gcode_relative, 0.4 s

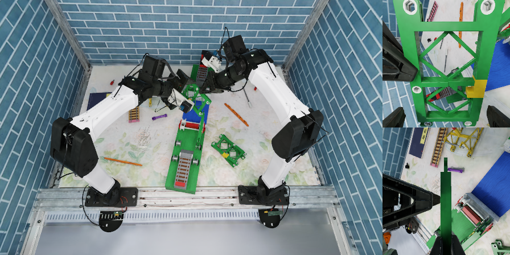R 338 -53 275, 11 67 -73, 39 -71 -59, 11. L 353 9 253, 36 -73 -58, -37 46 -81, 92. Camera -171 13 890, 49 -3 -87, -1 -100 2

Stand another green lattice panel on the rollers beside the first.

T1 G91 G1 X-0.2 Y-0.1 Z-0.5 A0.0 B0.0 C0.0 S0.0
T2 G91 G1 X-5.0 Y13.5 Z15.3 A-0.6 B-0.8 C0.5 S92.0
